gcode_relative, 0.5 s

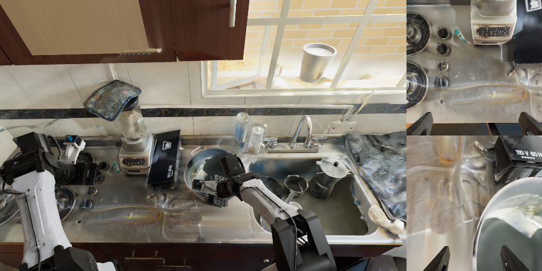R 290 -41 301, 20 63 -75, 97 -5 22, 57. L 271 357 466, 53 0 -85, 0 -100 0, 94. Camera -116 -62 1043, 70 4 -71, 2 -100 -3

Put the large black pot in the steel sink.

T1 G91 G1 X4.0 Y10.4 Z-12.9 A0.3 B-0.5 C0.3 S55.4
T2 G91 G1 X0.0 Y0.0 Z0.0 A0.0 B0.0 C0.0 S94.6
